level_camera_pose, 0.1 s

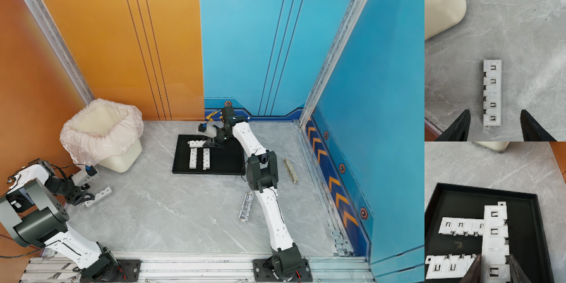R -37 782 648, -76 65 8, -1 -14 99, 31. L -512 793 390, 32 91 26, 65 -1 -76, 58. Camera 871, 0 77 64, 100 0 0
R491695412424565508499486599031 L372698348532591526565499424058

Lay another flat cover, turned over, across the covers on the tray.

R490697412424564509499485599021 L372701348532591527565499424059
